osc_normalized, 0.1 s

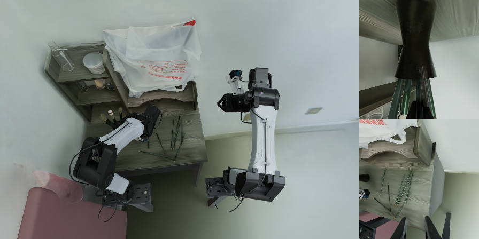R 268 -201 270, 47 43 -77, 16 -90 -40, 23. L 287 247 130, 44 77 -46, -87 49 0, 8. Camera -152 -14 965, 47 -2 -88, -8 -100 -2

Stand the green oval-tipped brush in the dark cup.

[0.000, 0.000, 0.000, 0.000, 0.000, 0.000, 0.50, 0.003, 0.001, 0.000, 0.000, 0.000, 0.000, 0.97]
